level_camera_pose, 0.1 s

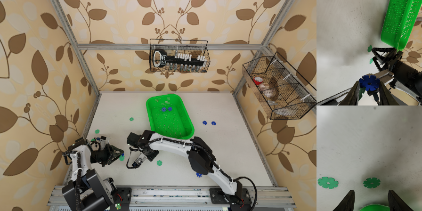R -53 844 324, 3 99 16, -74 -8 66, 50. L -205 756 291, 71 62 34, 52 -79 33, 31. Camera 882, 0 77 64, 100 0 0
R487711331503599516426492566050 L449689323571562534552421533031

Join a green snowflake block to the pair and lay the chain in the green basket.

R487712332500600506421497561050 L449689323571562534552421533020
